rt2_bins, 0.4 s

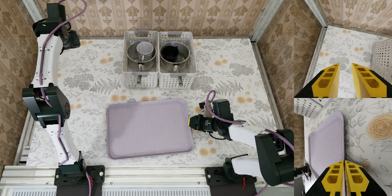R 225 -165 21, 35 62 -70, 7 -76 -64, 3. L 496 355 243, 55 11 -83, 23 -97 3, 25. Camera -161 28 956, 48 0 -88, 0 -100 0

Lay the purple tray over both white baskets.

0 128 128 146 128 128 129 255 128 128 128 128 128 128 184
